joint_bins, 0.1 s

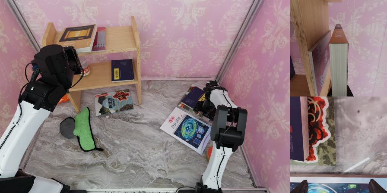R joints -11 118 91 -56 2 25, 410 -395 43, 10 -6 -99, -59 -81 -1, 75. L joints -23 83 104 -27 -31 -95, 415 220 494, 99 14 -9, 9 4 100, 15. Camera -121 -53 877, 63 0 -78, 0 -100 0

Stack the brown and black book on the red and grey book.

128 128 128 128 128 128 210 133 137 135 131 132 128 0
